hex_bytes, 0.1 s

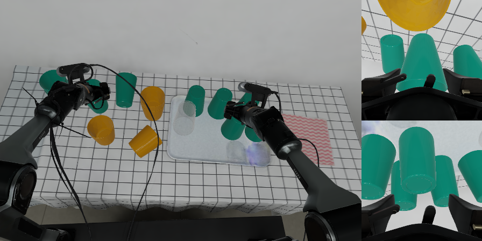R 254 685 388, 5 81 58, -98 -6 18, 83. L -241 706 449, -2 83 56, -98 10 -17, 78. Camera 838, 7 89 45, 100 -8 0

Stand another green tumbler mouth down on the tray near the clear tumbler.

7EE8617A676C8448A80147FA78078988481D757A0D
